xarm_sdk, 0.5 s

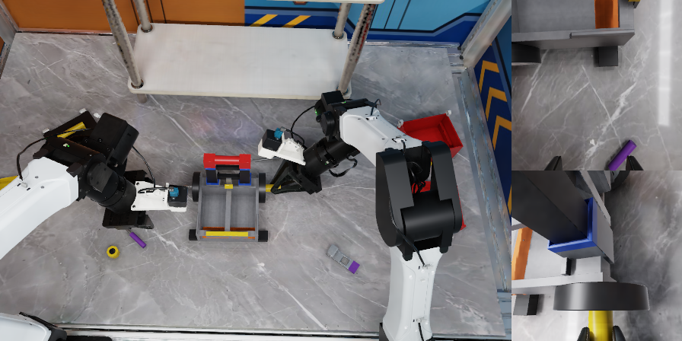R 334 -94 38, -26 70 -66, 93 1 -36, 16. L 248 150 84, 2 -34 -94, -100 4 -3, 43. Camera -43 -40 890, 43 -1 -90, 2 -100 2
right.set_servo_cartesian([333.7, -93.9, 37.9, -151.5, -41.4, 71.0])
right.set_gripper_position(141)
left.set_servo_cartesian([248.1, 149.6, 84.1, -178.2, -19.6, -92.9])
left.set_gripper_position(385)

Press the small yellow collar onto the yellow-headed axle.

right.set_gripper_position(13)
left.set_servo_cartesian([216.7, 181.8, 96.8, -179.5, 9.4, -88.8])
left.set_gripper_position(383)
